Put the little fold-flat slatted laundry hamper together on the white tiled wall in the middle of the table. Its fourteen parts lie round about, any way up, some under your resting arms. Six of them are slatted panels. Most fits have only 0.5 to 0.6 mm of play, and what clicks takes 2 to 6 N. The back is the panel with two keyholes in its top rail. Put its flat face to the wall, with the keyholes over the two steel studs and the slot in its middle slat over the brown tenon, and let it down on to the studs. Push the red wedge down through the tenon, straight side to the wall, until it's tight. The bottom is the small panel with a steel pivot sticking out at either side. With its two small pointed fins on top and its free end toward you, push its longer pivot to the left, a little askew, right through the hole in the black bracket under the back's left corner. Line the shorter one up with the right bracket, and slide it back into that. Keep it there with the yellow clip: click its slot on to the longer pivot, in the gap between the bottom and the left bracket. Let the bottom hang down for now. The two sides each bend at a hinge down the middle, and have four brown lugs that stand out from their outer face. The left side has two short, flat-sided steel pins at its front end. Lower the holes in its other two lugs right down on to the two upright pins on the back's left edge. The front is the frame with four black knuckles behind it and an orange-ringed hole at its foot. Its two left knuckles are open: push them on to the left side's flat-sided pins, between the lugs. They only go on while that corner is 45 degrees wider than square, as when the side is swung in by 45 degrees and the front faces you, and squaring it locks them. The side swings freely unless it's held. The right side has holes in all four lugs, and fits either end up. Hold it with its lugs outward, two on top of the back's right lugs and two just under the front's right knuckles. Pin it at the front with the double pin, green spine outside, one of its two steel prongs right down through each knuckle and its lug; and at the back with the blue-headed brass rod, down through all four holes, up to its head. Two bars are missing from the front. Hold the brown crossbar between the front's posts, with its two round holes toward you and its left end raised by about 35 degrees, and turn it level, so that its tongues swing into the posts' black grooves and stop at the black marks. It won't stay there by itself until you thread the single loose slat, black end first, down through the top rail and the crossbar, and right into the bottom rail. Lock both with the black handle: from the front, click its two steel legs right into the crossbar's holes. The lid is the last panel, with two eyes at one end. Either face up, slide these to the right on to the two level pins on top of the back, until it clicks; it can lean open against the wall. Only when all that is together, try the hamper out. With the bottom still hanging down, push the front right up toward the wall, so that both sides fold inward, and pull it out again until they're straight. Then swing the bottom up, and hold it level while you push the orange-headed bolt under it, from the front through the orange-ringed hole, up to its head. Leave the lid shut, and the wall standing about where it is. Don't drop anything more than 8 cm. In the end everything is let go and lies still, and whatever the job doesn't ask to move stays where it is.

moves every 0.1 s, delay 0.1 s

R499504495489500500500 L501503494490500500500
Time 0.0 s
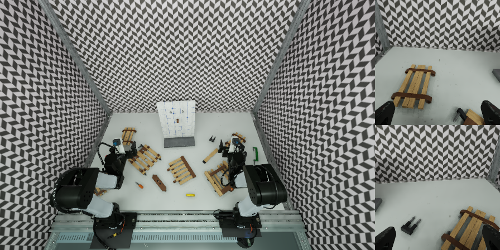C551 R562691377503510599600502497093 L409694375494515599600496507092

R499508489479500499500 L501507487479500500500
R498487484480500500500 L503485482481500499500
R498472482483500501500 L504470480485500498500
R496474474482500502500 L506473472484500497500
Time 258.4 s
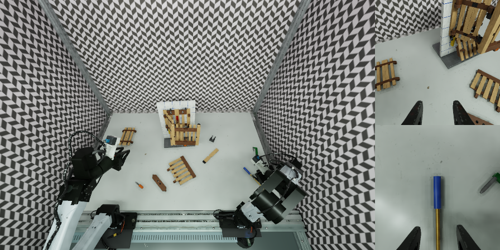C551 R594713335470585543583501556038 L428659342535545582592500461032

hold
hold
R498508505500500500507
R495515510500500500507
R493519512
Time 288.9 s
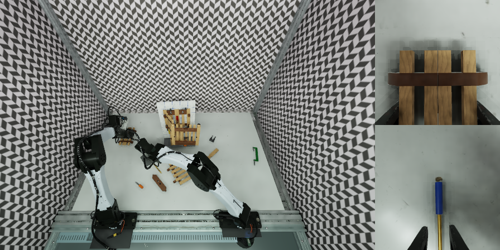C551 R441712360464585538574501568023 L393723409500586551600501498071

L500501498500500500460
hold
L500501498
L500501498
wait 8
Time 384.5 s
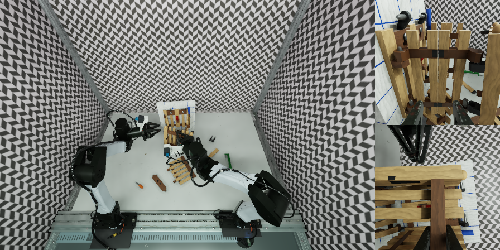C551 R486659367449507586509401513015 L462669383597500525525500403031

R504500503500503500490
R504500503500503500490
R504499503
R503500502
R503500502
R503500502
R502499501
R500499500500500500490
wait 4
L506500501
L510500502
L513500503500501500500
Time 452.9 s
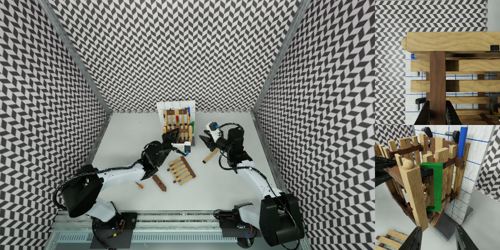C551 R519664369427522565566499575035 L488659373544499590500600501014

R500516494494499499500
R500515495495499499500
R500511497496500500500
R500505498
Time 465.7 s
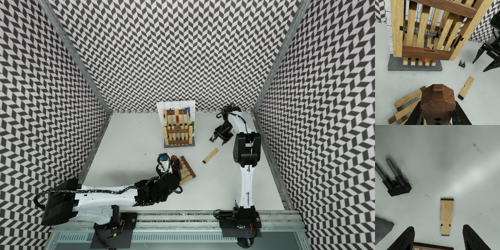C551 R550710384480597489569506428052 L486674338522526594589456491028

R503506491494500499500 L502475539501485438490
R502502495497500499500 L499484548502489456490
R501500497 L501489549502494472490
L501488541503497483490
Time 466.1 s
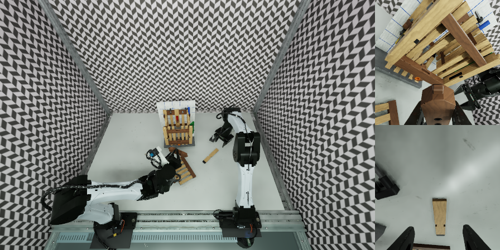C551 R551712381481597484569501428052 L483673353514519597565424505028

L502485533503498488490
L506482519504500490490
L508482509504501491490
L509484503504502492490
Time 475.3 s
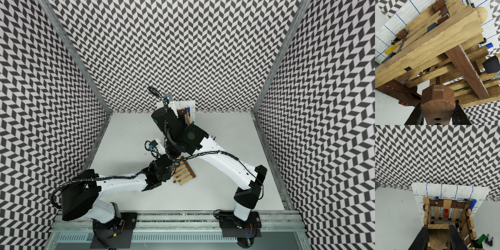C551 R483624370486530594599498515022 L483670362514515598557418505028

R523488500506509504490
R521488501505508502490
R518488502504507502490
R518488502503507501490
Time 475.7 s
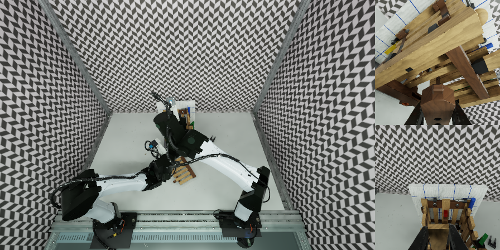C551 R484624369487527595599501513022 L483670362514515598557418505028

R518488502503507501490
R518488502503507501490
R516488502503506501490
R514489501502505501490
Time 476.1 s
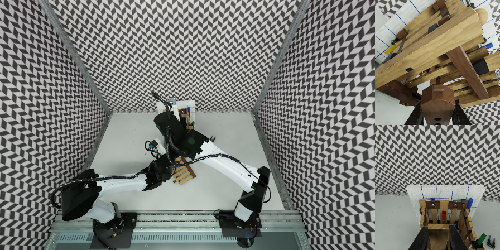C551 R485623369490526596599501510022 L483670362514515598557418505028

R510490500502503501490
R507492500
R504494500
R501497501
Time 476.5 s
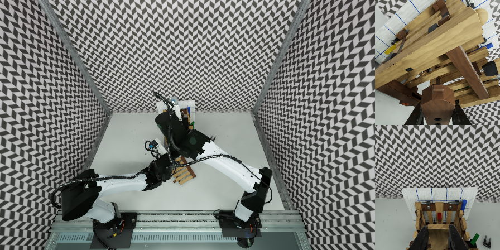C551 R488621369492524597600501508022 L483670362514515598557418505028

hold
hold
hold
hold
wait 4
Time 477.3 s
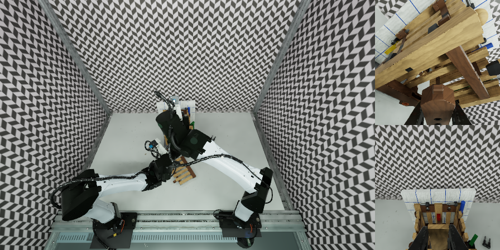C551 R488621369492524597600501507022 L483670362514515598557418505028

hold
L500499504
L500499507501499500490
L501498509
L500498509
L500496509
L500495510
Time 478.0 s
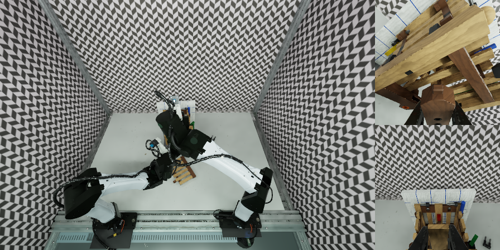C551 R488621369492524597600502507022 L483670364512515598557418506028

L501496511
L501497508
L503498504
L503497502
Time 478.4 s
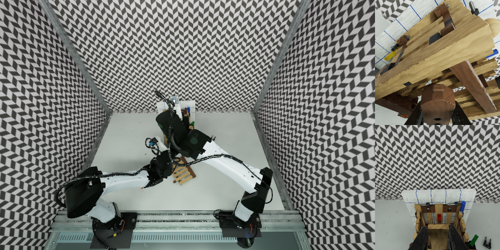C551 R488621369492524597600502508022 L482670366511515598557418506028

L503497502
L503497502
L503497502
L502498502
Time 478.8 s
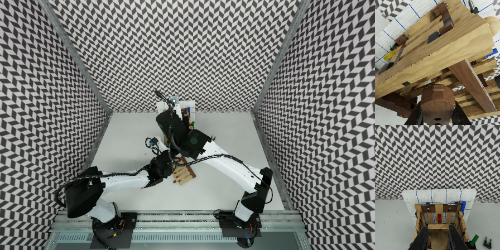C551 R488621369492524597600502508022 L483669366512515598557418506028

hold
hold
hold
hold
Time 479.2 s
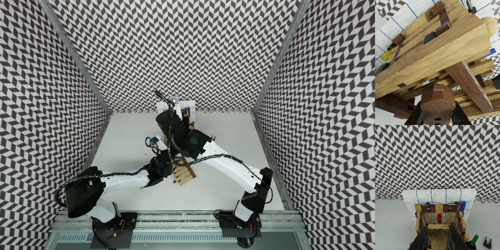C551 R488621369492524597600502508022 L483669367513514598557418505028

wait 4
L499500502
L499500505
L500500505
L501500503
hold
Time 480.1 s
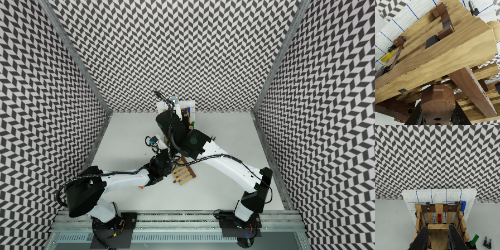C551 R488621369492524597600502508022 L483670368512515598557418505028

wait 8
L500499502
L500499504
L500500506
L499501507
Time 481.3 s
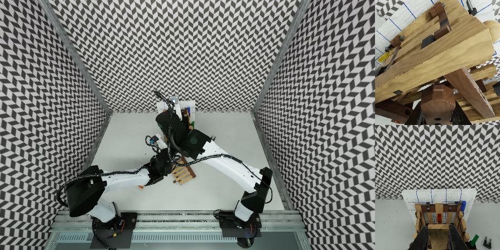C551 R488621369492524597600502508022 L483669369513514598556418505028

L499502507
L499501506
L499500504
L499501503
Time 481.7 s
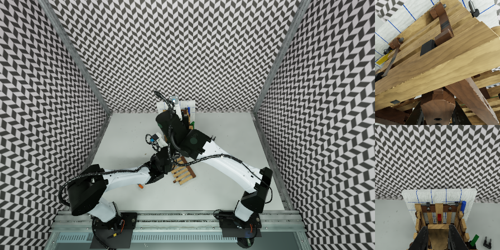C551 R488621369492524597600502508022 L483669371513515598557418505028

L500501501
hold
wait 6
L499498501500500493490
L500497502501500485490
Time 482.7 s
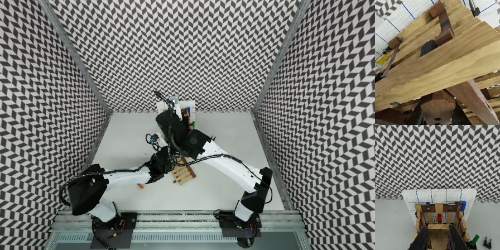C551 R488621369492524597600502508022 L483669371513515598556418505028

L499498502502500480490
L498499502502500478490
L495502501501499478490
L494504500501499478490
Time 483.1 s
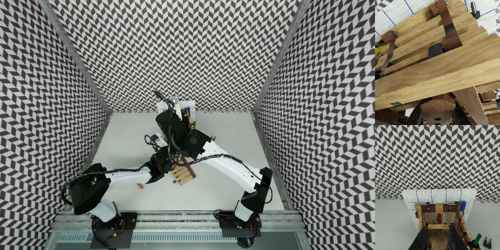C551 R488621369492524597600502508022 L485668372517510598541409503028

L494505499501499478490
L494507498501500478490
L494506498501500478490
L494505497501500476490
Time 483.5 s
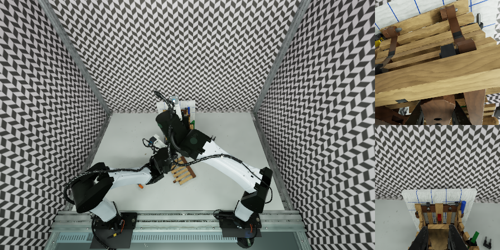C551 R488621369492524597600502508022 L483669372517506598524403501028

L496505497501501477490
L496506497501501479490
L497507497500501483490
L497507497500501486490
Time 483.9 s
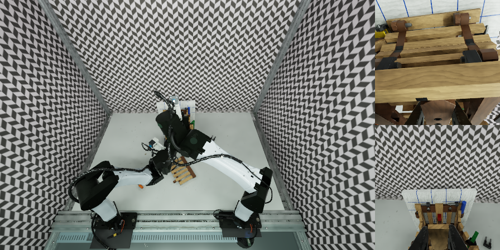C551 R488621369492524597600502508022 L483671372517502599507400501028

L497507496500501489490
L497505496500501492490
L497504497500501494490
L498502497500501496490
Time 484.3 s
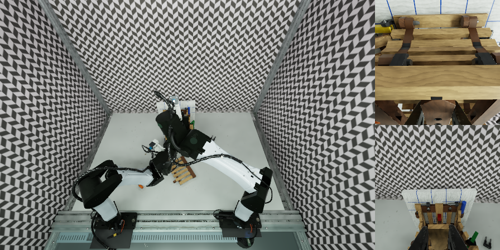C551 R488621369492524597600502508021 L483672372517501599501400501028

L498502497500501496490
L498502497500501496490
L498502497500501496490
L499502497
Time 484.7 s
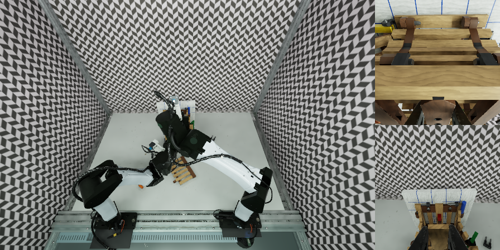C551 R488621369492524597600502508022 L482672372517500599500400500028

L499502498
L500502498
L500502498
L501502499
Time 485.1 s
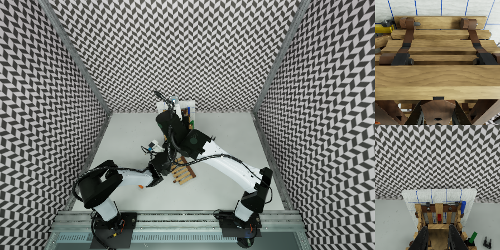C551 R488621369492524597600502508021 L482672371517500598499400500028

L501502499
L501502499
L501502499
L501502499
L501502499
L500502499
L500502499
L500502499
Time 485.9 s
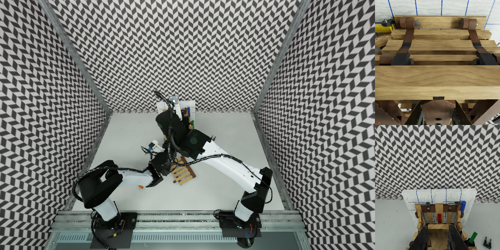C551 R488621369492524597600502508021 L482672371518500598498400500028

L500502500
L499502500
R500502502 L499502500
R500504504499501499490
R500506506499501498490
R499506505 L499502500
R500505503 L499502500
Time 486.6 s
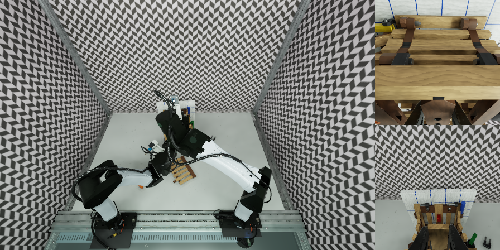C551 R488622371493525597600501507021 L482672371518500598498400500028

R500502501
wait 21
R499500499
R498499498
R498501498
R498503498
R500502499
R500502499
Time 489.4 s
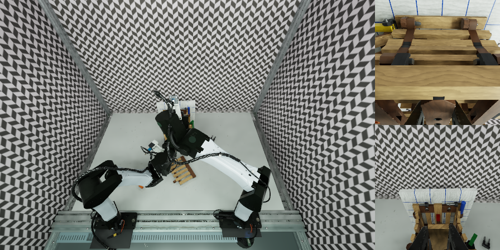C551 R488623371493525597600500507021 L482672371518500598497400500028

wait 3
R499497499
R499494499
R499497499
R499499499
R500498498
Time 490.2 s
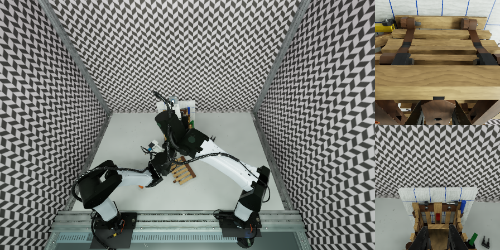C551 R488623371494526596600499507021 L482672371518500598497400500028

R500498498
R500498498
R500498498
R500498498
R500498499
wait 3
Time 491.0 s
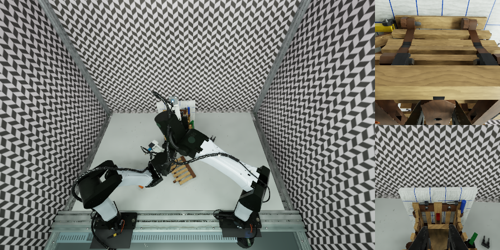C551 R488623371494525597600499506022 L482672371518500598497400500028

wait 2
R498497499
R497495499
R497497499
R499501500
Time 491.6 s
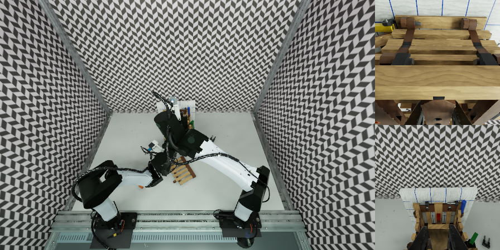C551 R487622370494525597600500506022 L482672371518500598497400500028

R500502500
R500503500
R500502500
R500503500
R500502500
R500503500
R500503500
R500503501
R500501500
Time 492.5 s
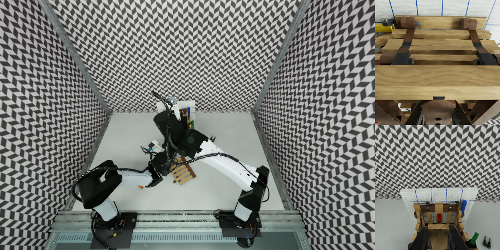C551 R487623370494525597600500506022 L482672371518500598497400500028

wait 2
R502500501
R503500501
R503500501
R503499501
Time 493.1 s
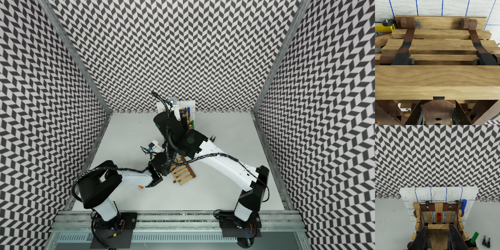C551 R487624370494525597600499506022 L482672371518500598497400500028

R503497501
R503497501
R502496500
R501497500
R501496499
R501497499
R501497499
R501497499
R500497499
hold
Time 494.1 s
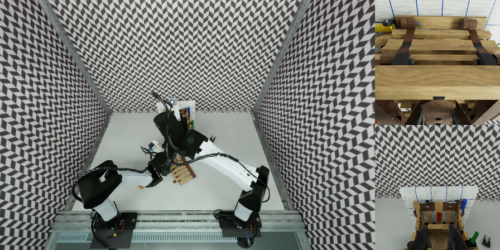C551 R487624370494525597600500507022 L482672371518500598497400500028

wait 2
R501499501
R502498501
R502498501
R502498501
R502498501
R502498501
R501498500
R501498500
